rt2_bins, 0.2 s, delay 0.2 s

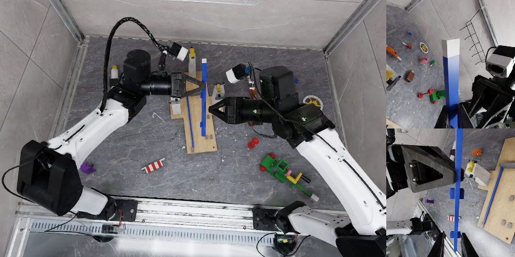R 287 -35 275, 24 80 -55, 41 -60 -69, 21. L 356 10 277, 13 -98 -15, -46 -19 87, 12. Camera 23 20 829, 34 1 -94, 6 -100 1

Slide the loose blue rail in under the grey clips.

0 130 132 125 128 127 128 200 128 127 128 128 128 128 255
